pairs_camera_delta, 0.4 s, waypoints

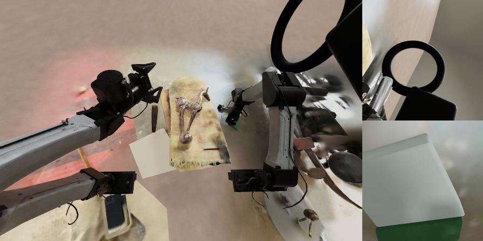R 358 -13 871, 15 43 89, 52 -80 30, 94. L -93 -162 469, 53 -66 53, -13 -68 -72, 95. Camera 857, 0 -35 -93

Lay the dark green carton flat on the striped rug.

R: position x=+5 y=+18 z=+28 rotation rx=-1.1 ry=-0.3 rz=+0.1 grip=+1 | L: position x=+0 y=+0 z=+0 grip=+1
